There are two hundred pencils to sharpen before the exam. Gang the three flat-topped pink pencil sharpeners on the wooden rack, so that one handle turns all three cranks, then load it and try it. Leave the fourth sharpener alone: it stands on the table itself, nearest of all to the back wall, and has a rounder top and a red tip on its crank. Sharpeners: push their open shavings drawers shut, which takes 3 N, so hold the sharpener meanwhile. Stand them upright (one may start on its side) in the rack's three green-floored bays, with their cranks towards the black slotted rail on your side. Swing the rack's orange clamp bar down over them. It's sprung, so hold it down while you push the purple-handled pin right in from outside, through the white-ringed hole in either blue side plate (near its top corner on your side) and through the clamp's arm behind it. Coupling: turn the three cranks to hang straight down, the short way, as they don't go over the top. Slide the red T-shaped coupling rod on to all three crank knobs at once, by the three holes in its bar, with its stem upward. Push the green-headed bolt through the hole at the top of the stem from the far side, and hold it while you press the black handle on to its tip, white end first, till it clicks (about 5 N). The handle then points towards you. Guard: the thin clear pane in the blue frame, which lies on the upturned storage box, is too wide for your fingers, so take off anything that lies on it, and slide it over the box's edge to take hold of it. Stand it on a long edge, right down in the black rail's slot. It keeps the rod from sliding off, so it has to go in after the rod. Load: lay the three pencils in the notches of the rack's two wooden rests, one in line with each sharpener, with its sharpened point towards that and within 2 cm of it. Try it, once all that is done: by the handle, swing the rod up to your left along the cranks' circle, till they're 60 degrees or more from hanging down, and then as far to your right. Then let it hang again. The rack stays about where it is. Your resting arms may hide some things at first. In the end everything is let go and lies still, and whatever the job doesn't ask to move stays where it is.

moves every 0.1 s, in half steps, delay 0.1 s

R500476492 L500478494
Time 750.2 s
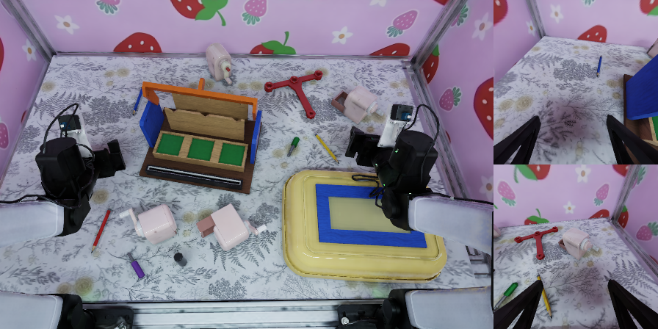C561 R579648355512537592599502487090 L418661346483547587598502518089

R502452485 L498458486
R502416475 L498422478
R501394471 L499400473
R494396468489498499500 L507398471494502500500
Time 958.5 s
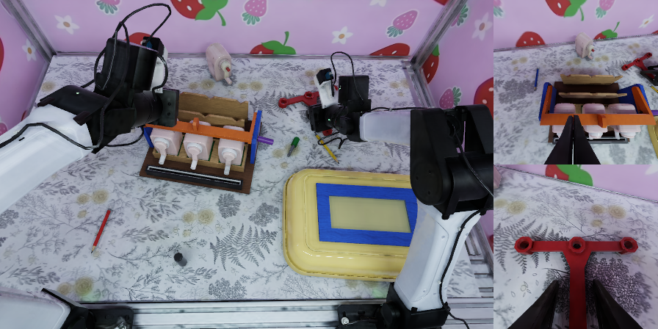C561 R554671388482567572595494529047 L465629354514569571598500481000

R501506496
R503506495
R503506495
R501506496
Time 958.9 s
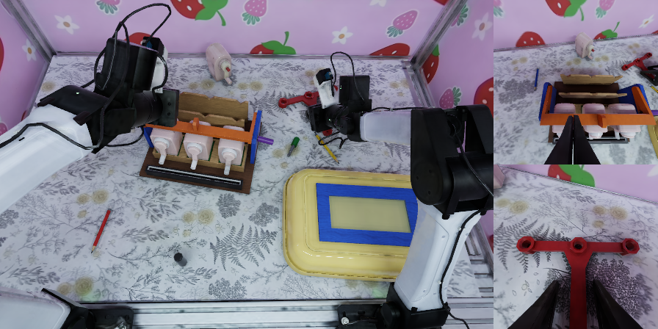C561 R553671388481567572595494531047 L465629354514569571598500481000

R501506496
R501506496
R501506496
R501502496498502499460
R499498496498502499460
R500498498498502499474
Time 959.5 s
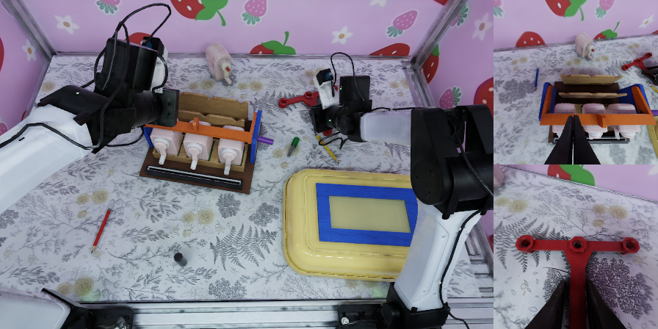C561 R554671388481567572595494531023 L465629354514569571598500481000

R499498496498502499482
R501498498498502499482
R501498498498502499482
hold
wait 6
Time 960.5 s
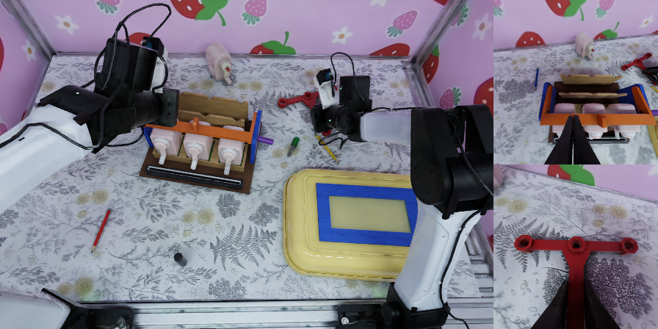C561 R554671388481567572595494531020 L465629354514569571598500481000

hold
hold
hold
R501482498
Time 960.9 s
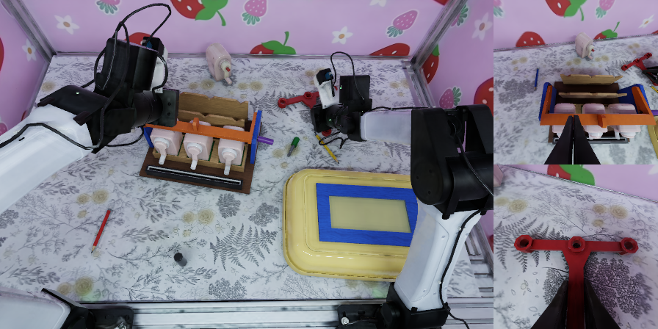C561 R554671388481568571595494531020 L465629354514569571598500481000

R501466498
R501456498
R499446502
R496450509507498502490
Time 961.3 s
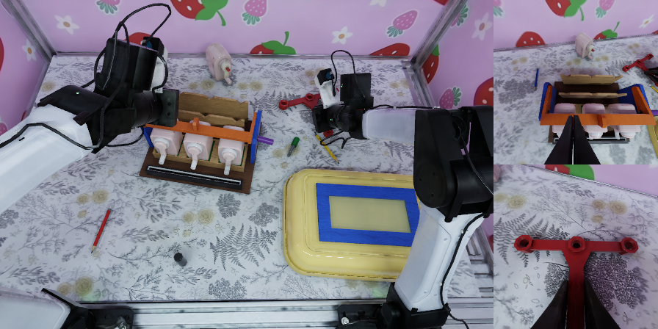C561 R555670386483571568595494530020 L465629354514569571598500481000

R494452516511498503490
R493442504518498506490
R489430488522498507490
R488406453529498507490
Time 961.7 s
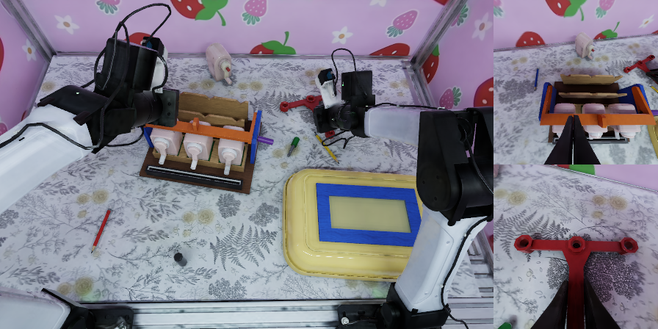C561 R555669382483573566595495530020 L465629354514569571598500481000

R484386436535498508490
R471372427540498511490
R459368428544498511490
R454384440540496512490
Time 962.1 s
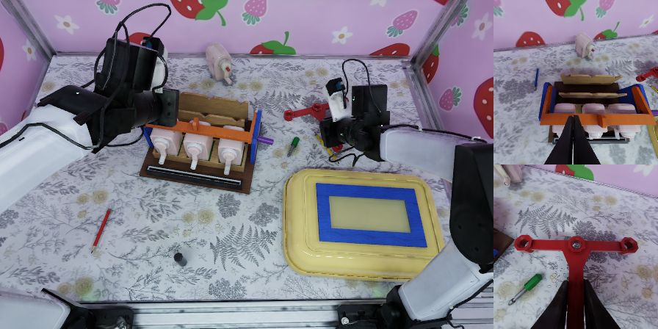C561 R555659367483569570595493530020 L465629354514569571598500481000

R454404448534496512490
R458418455530498511490
R469438475525500510490
R464442472523492511490
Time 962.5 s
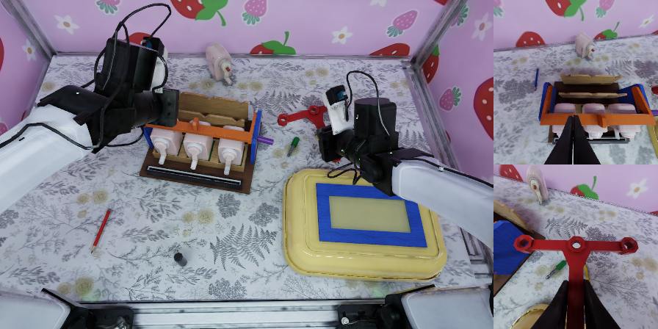C561 R549648354479561576595493531020 L465629354514569571598500481000

R460444465523484509490
R457446459523480509490
R445442454522470507490
R440446449522460507490
